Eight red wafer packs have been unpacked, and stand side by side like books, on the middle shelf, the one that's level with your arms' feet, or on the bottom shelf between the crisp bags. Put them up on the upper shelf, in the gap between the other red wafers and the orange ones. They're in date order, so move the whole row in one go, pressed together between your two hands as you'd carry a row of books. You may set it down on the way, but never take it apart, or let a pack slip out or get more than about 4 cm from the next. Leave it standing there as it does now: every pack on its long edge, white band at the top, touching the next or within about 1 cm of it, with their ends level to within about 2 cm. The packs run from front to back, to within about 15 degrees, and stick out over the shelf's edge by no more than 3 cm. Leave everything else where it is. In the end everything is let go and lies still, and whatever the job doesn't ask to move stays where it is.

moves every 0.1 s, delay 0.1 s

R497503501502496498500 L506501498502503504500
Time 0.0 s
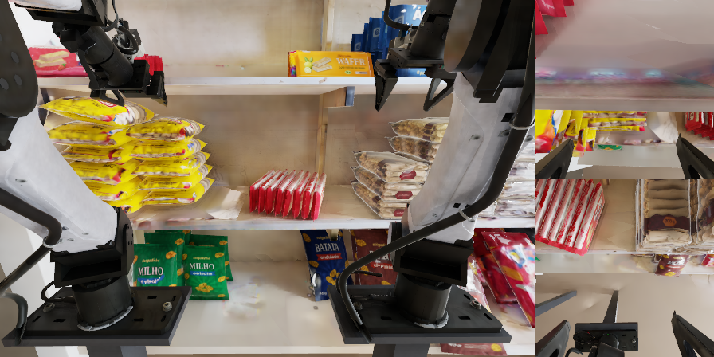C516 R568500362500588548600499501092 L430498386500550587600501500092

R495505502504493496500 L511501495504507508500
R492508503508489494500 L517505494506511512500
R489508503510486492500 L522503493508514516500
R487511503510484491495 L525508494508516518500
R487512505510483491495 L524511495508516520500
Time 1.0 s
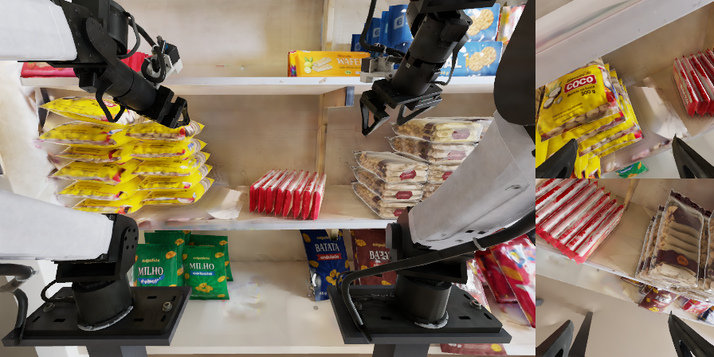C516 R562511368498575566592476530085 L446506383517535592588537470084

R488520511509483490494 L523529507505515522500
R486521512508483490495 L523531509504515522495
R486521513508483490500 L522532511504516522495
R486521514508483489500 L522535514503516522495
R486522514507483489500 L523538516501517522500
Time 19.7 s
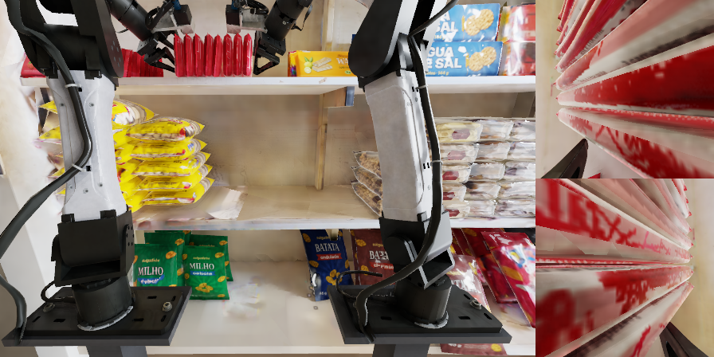C516 R494471415450556566500424565065 L444472415552556565499576435065

R501500499 L498499501
R503499500501503499500 L496499501501499502500
R506498501501504499500 L495499501
R508498502501504498500 L494500501500498502500
R507498501501504499500 L495501502
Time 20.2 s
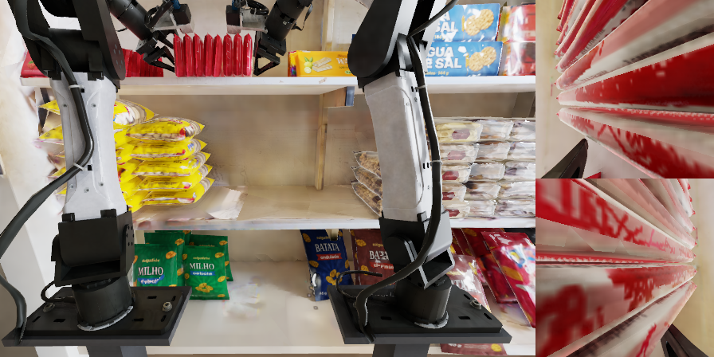C516 R495471414450558565499425566065 L443471415551556565498576435065

R504497502502503499500 L497501502
R504498502502503499500 L497502502
R503498502502503499500 L497502502
R503498502501503499500 L497502501
R503498502501503499500 L497501501
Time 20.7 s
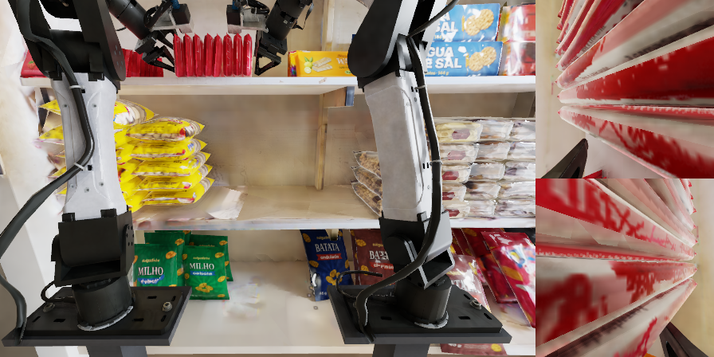C516 R495471414451558565499425566065 L443471415551557565497576435065

R502498501 L498501501
hold
hold
hold
R501498494501500500500 L499497494501500500500
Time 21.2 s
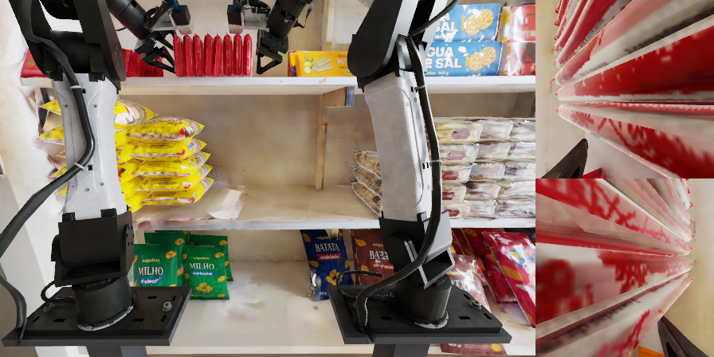C516 R496470415453557567500424565065 L442472415549557565497576435065

R503494488 L498493488503500500500
R505487475505500500500 L498486475506499501500
R508476463509501500500 L501476463510499501500
R509473460510501500500 L504472460511500501500
R510471461511502500512 L506472458512501501512
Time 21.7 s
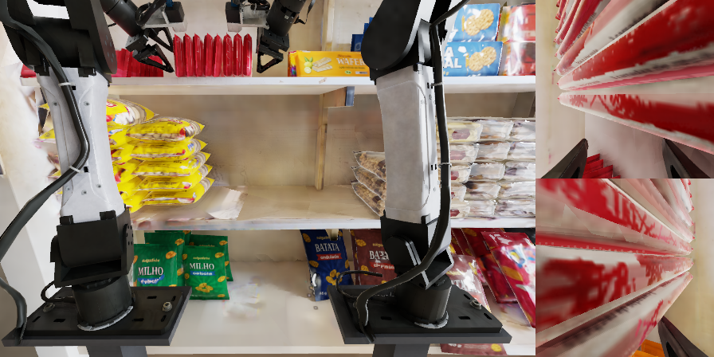C516 R497468408455556569499422562065 L439470409546556569499578438065

R510478466510504499512 L505477463511501500512
R508483469509504498506 L504482467509501500506
R509485474509505498500 L505483471509501500500
R509489484507504499500 L507488481506502500500
R509491487505504499516 L507491483505502500515
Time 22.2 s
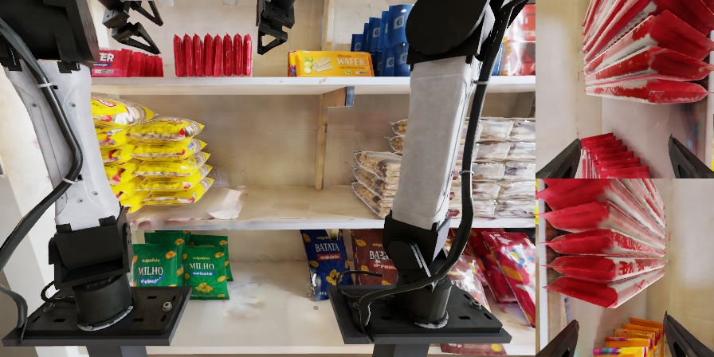C516 R498460395456548576498415552076 L438461396542548577499585448077

R507493487504504499516 L505493485505502500515
R505493485504503499507 L504493484505501500507
R506493486504503500500 L506492484505502500500
R508494487504503500500 L507492486505502500500
R507495488503502500500 L506494488504502499500
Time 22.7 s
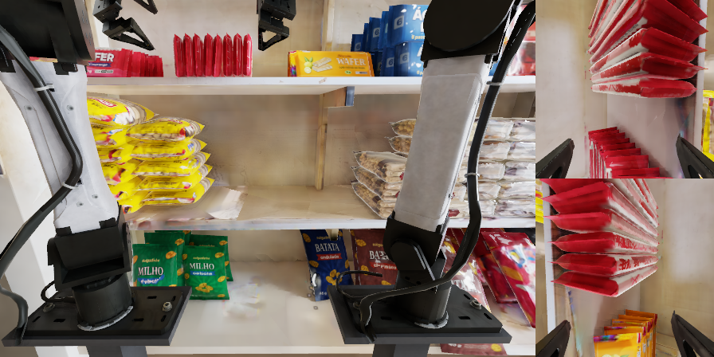C516 R499458390460544580498412548091 L437459391540545580498588452092

R506494489503502500500 L506494489503502499500
R505494489503502500500 L506494488504502499500
R505495491503502500500 L506495490503502500500
R505496493 L507496491503502499500
R505497495 L507496494502503499500
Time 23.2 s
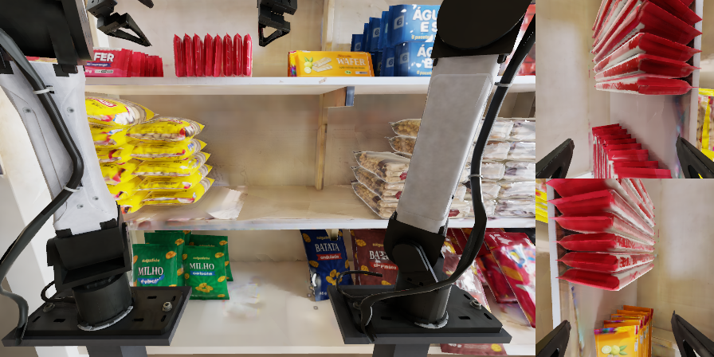C516 R499456387462542582498411545091 L437458388539543582498589454092

R504498496 L506498496501502499500
R504499496 L506497496
R503499496 L506497496
R502498496 L505497496
R501498497 L505498497
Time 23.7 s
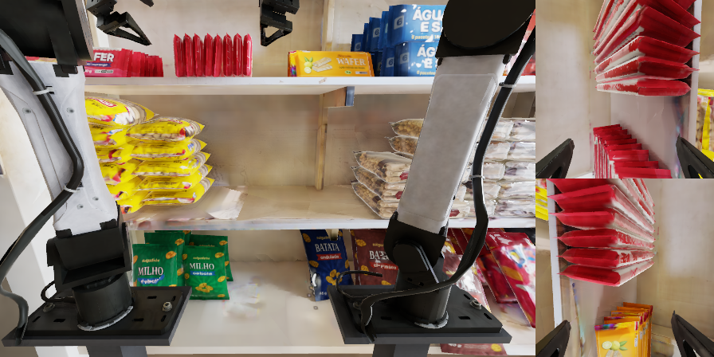C516 R500456387463542583498410544091 L437458388540542582498589455092

L504498497
L502499498
L501501500
hold
hold
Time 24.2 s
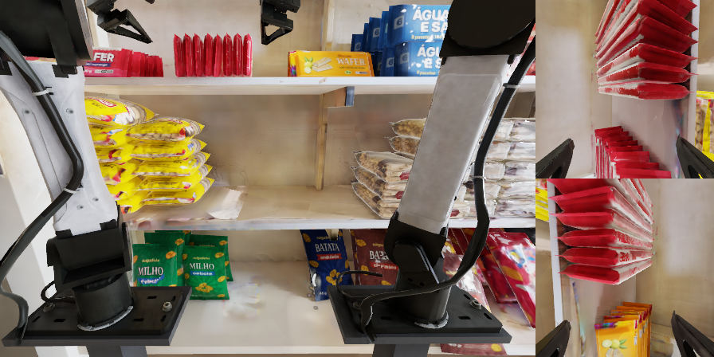C516 R500456386462541583499410544091 L438457387541541582498590456092

hold
hold
hold
hold
hold
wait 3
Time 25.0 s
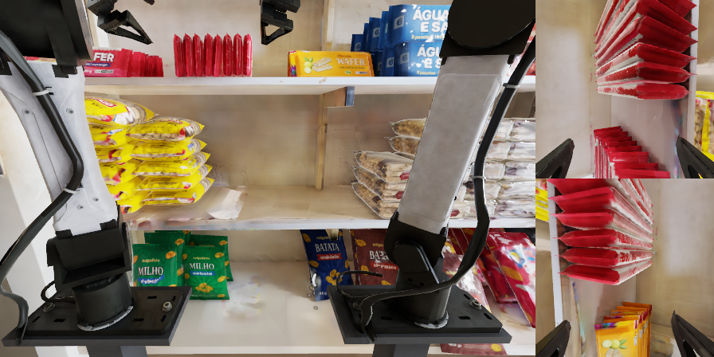C516 R500456386462541583499410544091 L438457387541541581498590455092

hold
hold
hold
hold
hold
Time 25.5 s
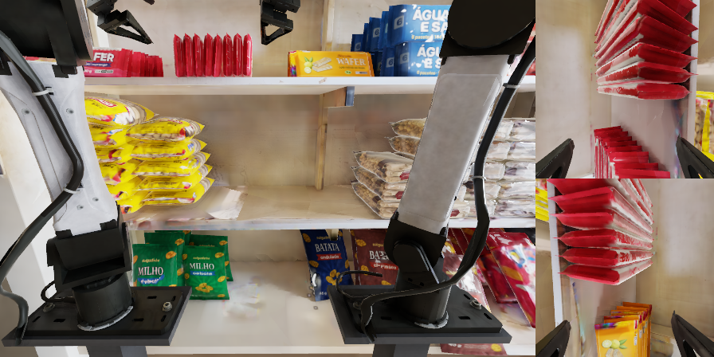C516 R500456386462541583499410544091 L438457387541541582499590456092

hold
hold
hold
hold
hold
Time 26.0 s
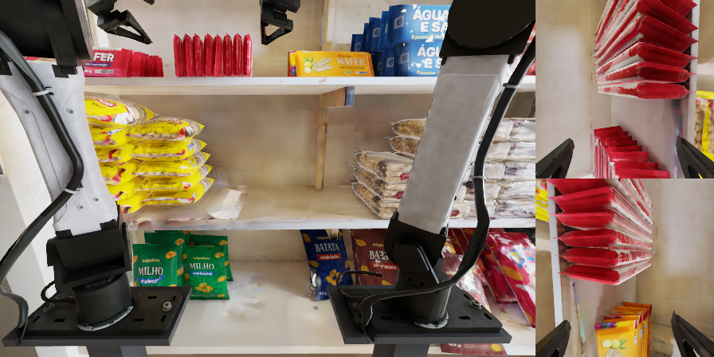C516 R500456386462541583499410544091 L438457387541541582499590456092

done
